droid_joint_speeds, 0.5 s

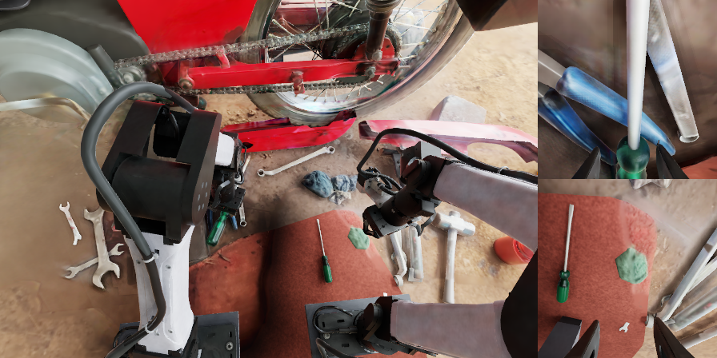R joints -21 90 42 -44 0 -38, 204 -257 137, -3 2 -100, 29 -96 -3, 43. L joints -14 130 68 -39 -1 8, 304 111 36, -18 7 -98, -36 -93 0, 44. Camera 72 43 703, 44 -9 -90, -9 -99 6

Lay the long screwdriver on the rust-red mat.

[-0.08, 0.05, 0.11, -0.06, 0.02, -0.17, 0.52, 0.00, 0.00, 0.00, -0.01, 0.00, 0.00, 0.74]
